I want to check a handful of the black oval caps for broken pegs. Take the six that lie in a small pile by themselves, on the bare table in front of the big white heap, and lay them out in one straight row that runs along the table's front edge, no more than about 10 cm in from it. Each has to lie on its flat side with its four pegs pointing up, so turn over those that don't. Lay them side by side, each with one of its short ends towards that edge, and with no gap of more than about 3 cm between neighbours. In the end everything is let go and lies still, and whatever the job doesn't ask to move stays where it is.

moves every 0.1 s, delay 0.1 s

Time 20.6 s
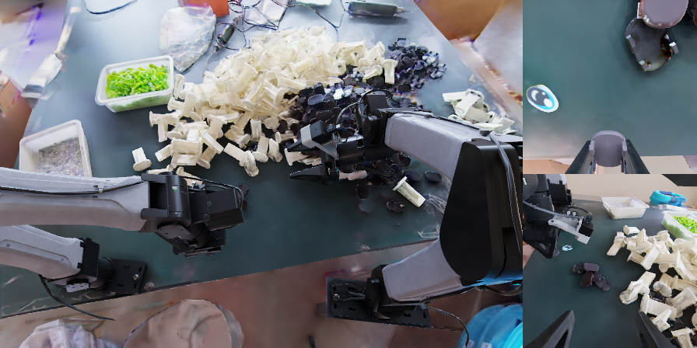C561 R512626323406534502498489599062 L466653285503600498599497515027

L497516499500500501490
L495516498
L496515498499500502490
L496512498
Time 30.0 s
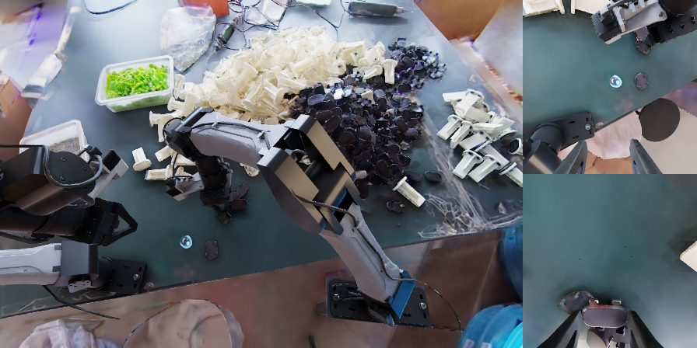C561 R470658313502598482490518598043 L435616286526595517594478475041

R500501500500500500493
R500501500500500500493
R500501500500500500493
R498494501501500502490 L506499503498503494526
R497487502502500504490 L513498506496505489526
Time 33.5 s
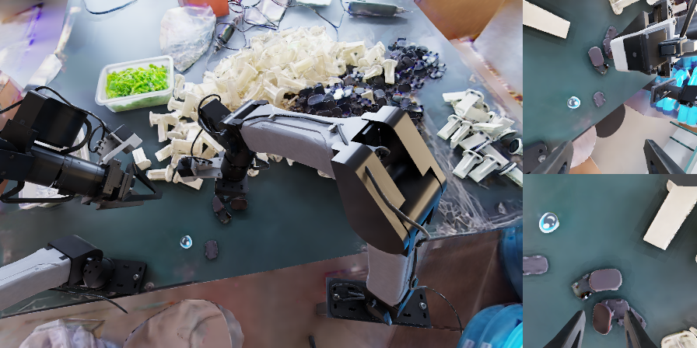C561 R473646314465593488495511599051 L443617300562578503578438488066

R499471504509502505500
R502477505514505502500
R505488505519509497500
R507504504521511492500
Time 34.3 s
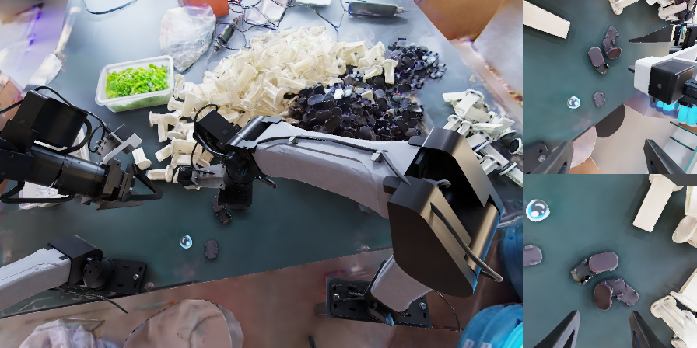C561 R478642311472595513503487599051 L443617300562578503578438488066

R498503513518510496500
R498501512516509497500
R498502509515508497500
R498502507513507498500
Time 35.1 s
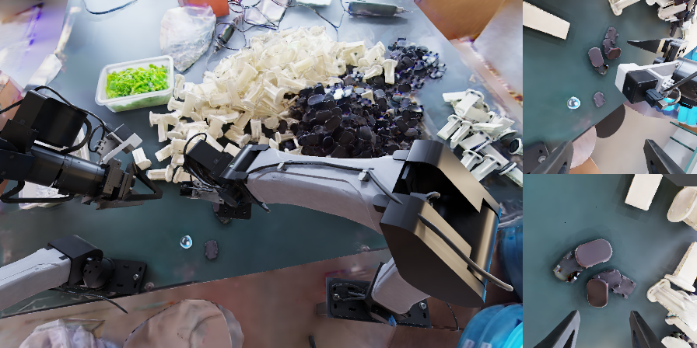C561 R480647311485594532509469595051 L443617300562578503578438488066

R494498506507503501500
R494497506507503502500
R494497506506502502500
R493497505506502502500
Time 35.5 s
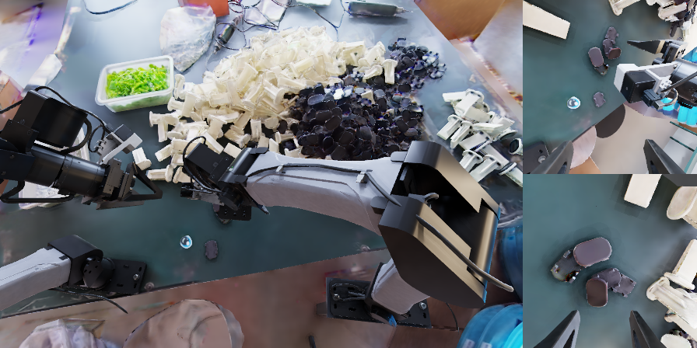C561 R480647311486593534510467594051 L443617300562578503578438488066

R494497504505502502500
R497499503503502501500
R499500502
hold
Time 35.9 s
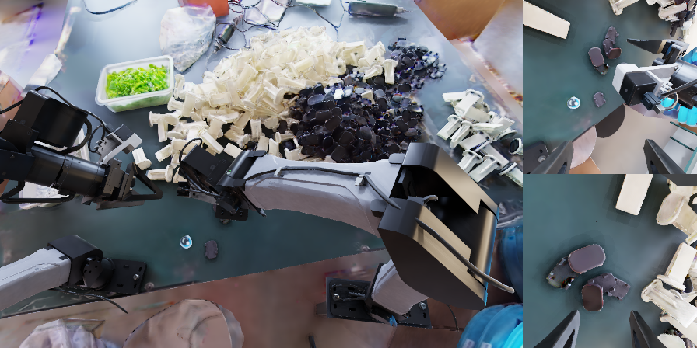C561 R479646313485591539512463592051 L443617300562578503578438488066

hold
hold
hold
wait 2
R500505499499499499490
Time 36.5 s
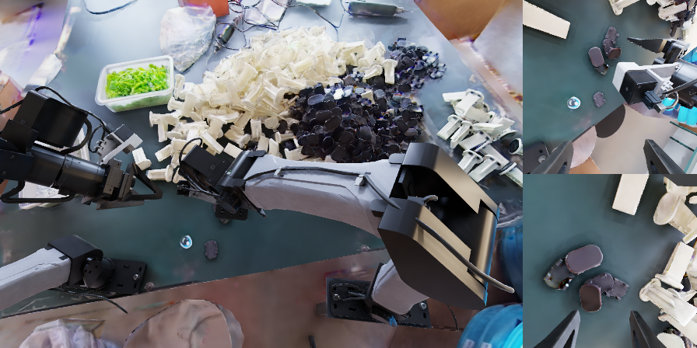C561 R479646313485591539513463592051 L443617300562578503578438488066

R500510499499499498490
R500516498498499497494
R501521498498499495500
R500520498498499495500
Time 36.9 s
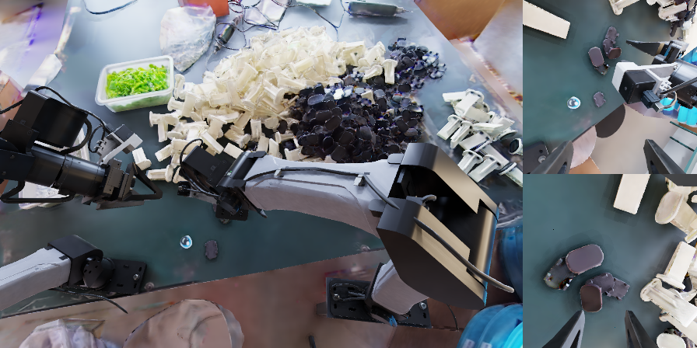C561 R479647313485591539513463592042 L443617300562578503578438488066

R502521498497499495500
R502519498497499495500
R502516499498499496500
R503517499498499495500
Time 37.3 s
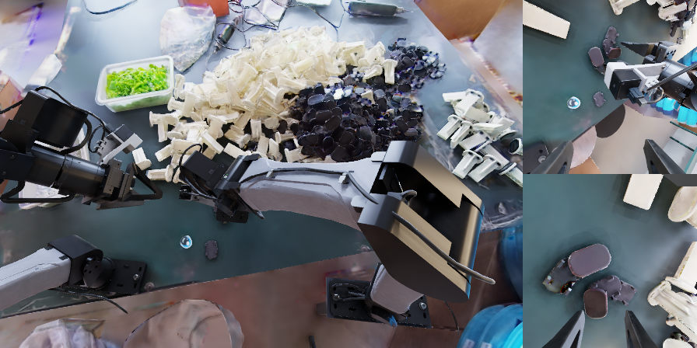C561 R479651312488592537511464593042 L443617300562578503578438488066

R503516498498499496500
R503516499498499495500
R503516498497499495500
R503516498497499495500
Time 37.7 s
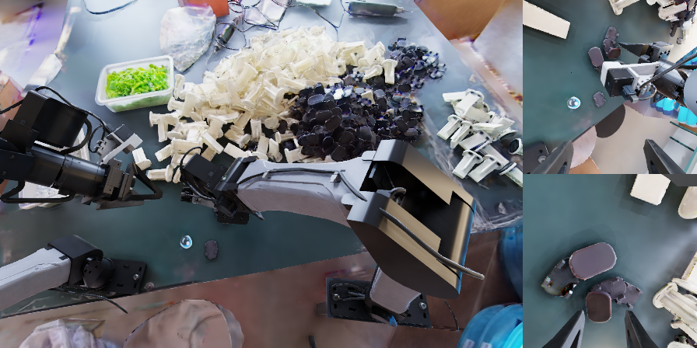C561 R480654312490593536510465593042 L443617300562578503578438488066

R502514499498499496500
R502512499498499496500
R502510499498499497500
R502509499498499497500
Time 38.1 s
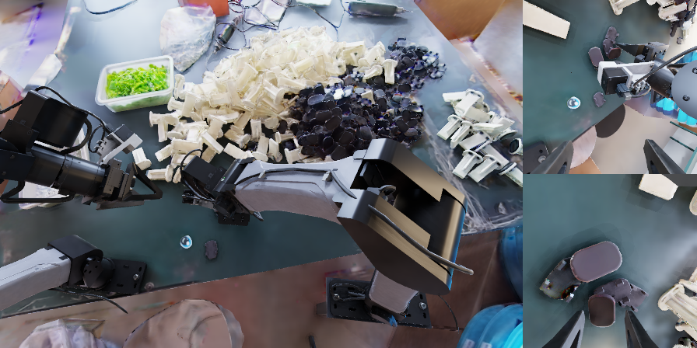C561 R480655312492593535510466593042 L443617300562578503578438488066

R501508499499499497500
R501508499499499497500
R501508499499499497500
R501507499
R500503500
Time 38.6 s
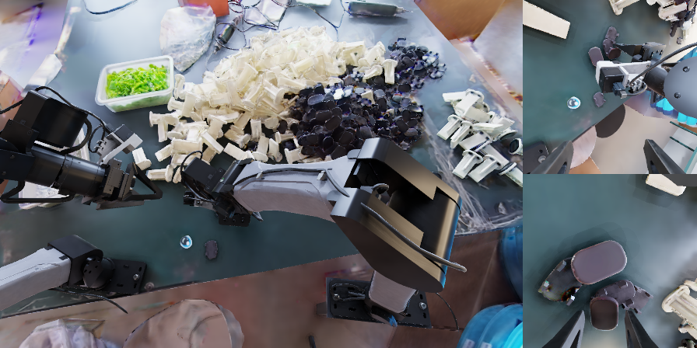C561 R481657311493594534509467594042 L443617300562578503578438488066

hold
hold
hold
R499499500500500500477
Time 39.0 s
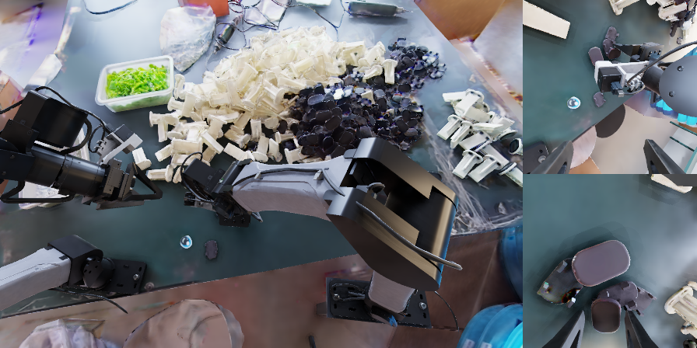C561 R481658311494594534509467594042 L443617300562578503578438488066

R499499501500500500477
R499499501500500500488
R499499501500500500492
R499498501500500500492
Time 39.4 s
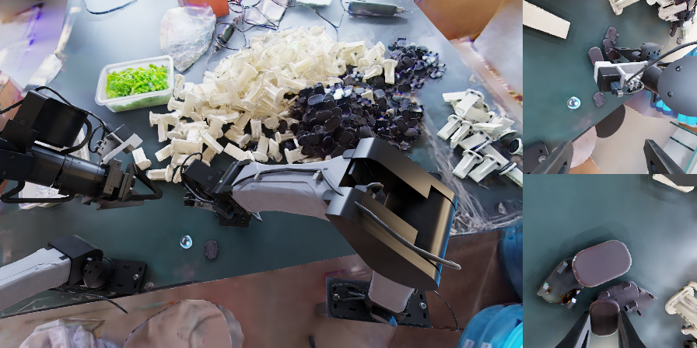C561 R481658311494594534509467594027 L443617300562578503578438488066

R499498501500500500492
R498492500501500502490
R498488500501499504490
R495476501503497510490
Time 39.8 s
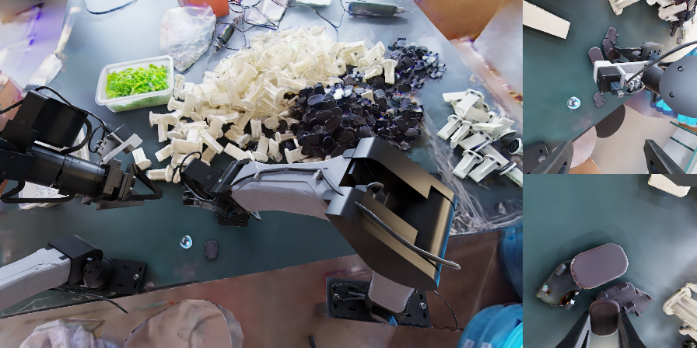C561 R480657312493594534509467594027 L443617300562578503578438488066

R491464503506496515490
R490457505507492522490
R490458506507489526490
R493466506506487527490 L505499505503503495516
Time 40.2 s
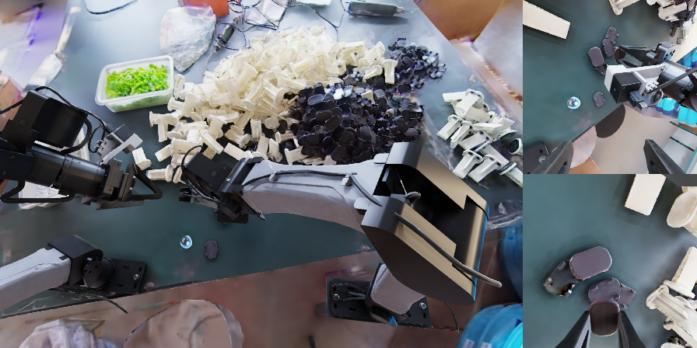C561 R478648312479589540508461592027 L443617300562578503578438488066

R493470508506486528490 L510497509506505490516
R491470508507484529490 L515496515509508484509
R488467507508483530490 L520493518512510480500
R486464506509482531490 L522492521514512477500
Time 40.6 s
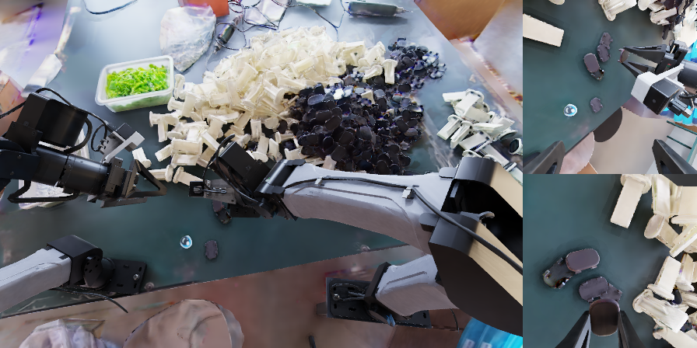C561 R480643315457581540507459591027 L445618303570571505571432483082

R486462505509482532490 L523490522515513475500
R487460504510481533490 L523489523515513474500
R488458504510481533490 L524488523515513474500
R488456503511481533490 L524487522516513474500
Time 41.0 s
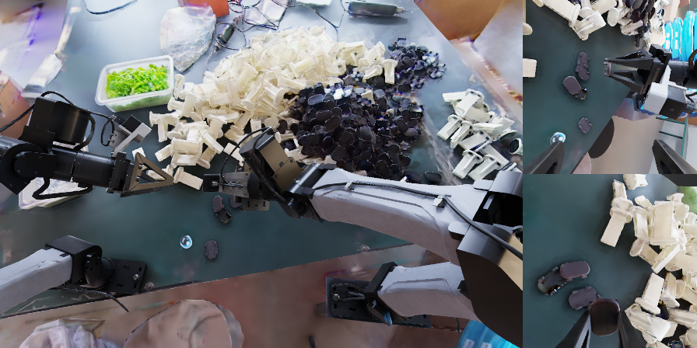C561 R480639317435567537506456590027 L450618309584554505553420471082

R488454501512480533490 L523485522518513473500
R490453499513480533490 L522484523518512473500
R492453498513480533490 L521482523519512473500
R494454498513480532490 L521480523517512473500
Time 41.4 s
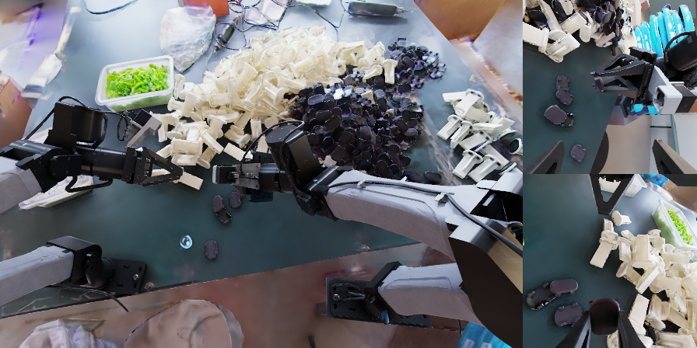C561 R479633320419549532506453588027 L456619315593537502534415459082

R496457497513479531490 L520479522517512473500
R499461495512480530490 L521479520517512474500
R501462493511480529490 L522478516519512474500
R502468492509482526490 L529483510515510479500
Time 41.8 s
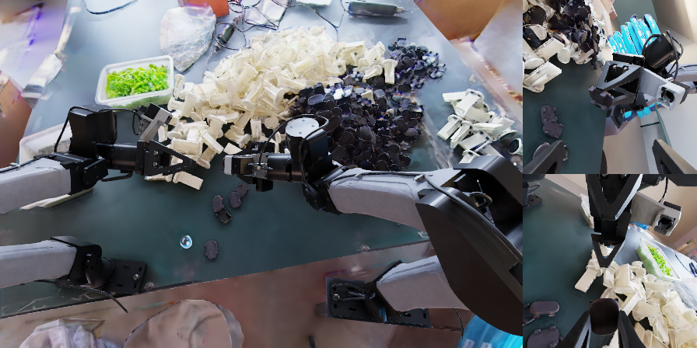C561 R477624323405521522508446584027 L461619323599513498510414450082

R504473492507484522490 L534489504511509484500
R505478490506488516490 L530491498509508488500
R506481489505491511490 L520488496508505491500
R506483489504494508490 L508483500508500493500
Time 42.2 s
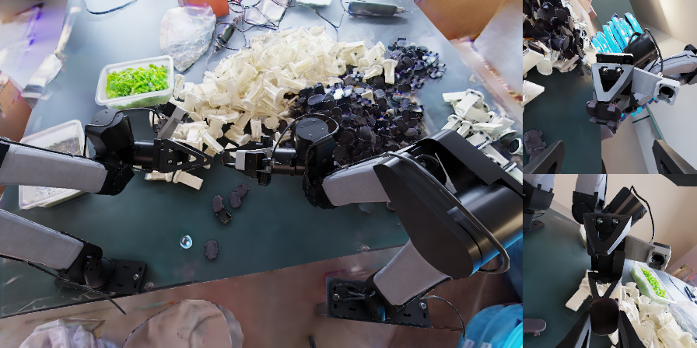C561 R477620324401505514508443582027 L469620323599503488496416446082

R506489490502495505490 L503487502506498495500
R506494492500496504490 L502494502502498498500
R506497493499497503490 L502499503
R506498494 L503500503
